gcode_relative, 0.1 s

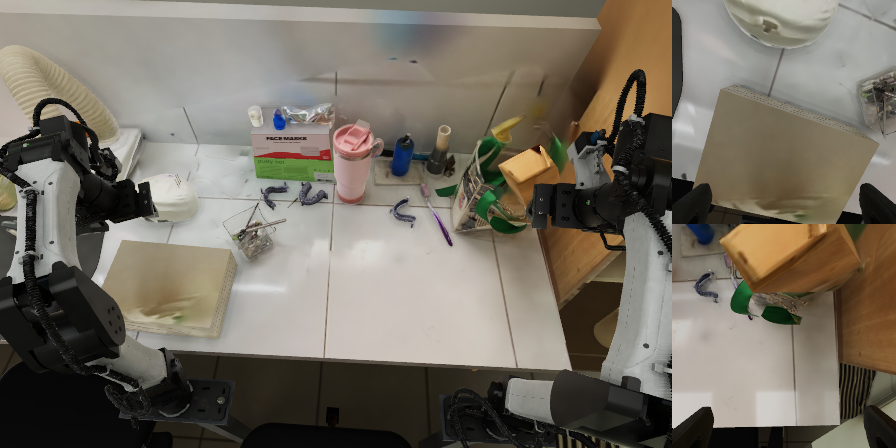R 278 -356 319, 47 0 -88, -2 -100 -2, 94. L 286 419 213, 23 -3 -97, 32 -94 10, 94. Camera -123 -6 884, 53 3 -85, 6 -100 0

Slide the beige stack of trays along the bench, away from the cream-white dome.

T2 G91 G1 X2.3 Y7.8 Z-11.9 A-0.4 B1.5 C2.3 S94.0
